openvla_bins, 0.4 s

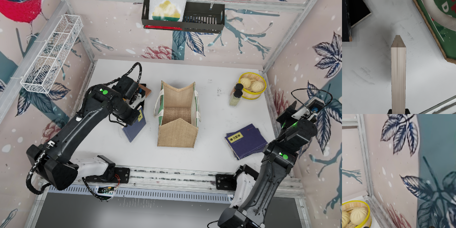R 492 -25 669, 60 -67 43, 80 54 -28, 50. L -170 18 773, 10 30 95, 83 50 -25, 8. Camera 889, 3 -49 -87

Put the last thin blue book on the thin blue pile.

128 128 128 128 128 128 137 124 119 123 144 120 127 0
